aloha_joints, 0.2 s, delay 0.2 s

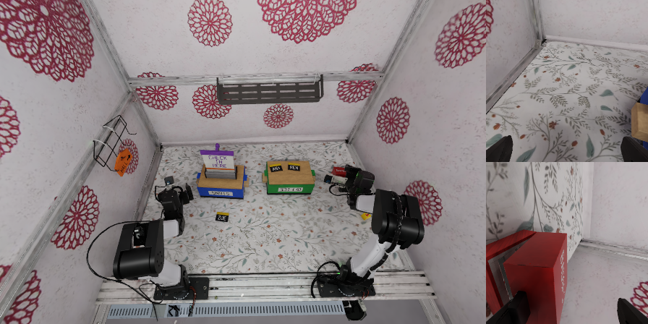R joints -19 105 42 36 -8 -93, 454 -433 83, 89 -16 -42, 41 -8 91, 82. L joints 7 89 23 45 -9 -3, 387 375 100, 91 25 -34, 27 -96 -1, 92. Camera -115 52 888, 64 1 -77, -2 -100 -3
[0.127, 1.547, 0.399, 0.793, -0.153, -0.046, 1.00, -0.326, 1.829, 0.736, 0.631, -0.133, -1.616, 0.88]

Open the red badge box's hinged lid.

[0.127, 1.547, 0.399, 0.793, -0.153, -0.046, 1.00, -0.315, 1.795, 0.904, 0.377, -0.121, -1.614, 0.87]
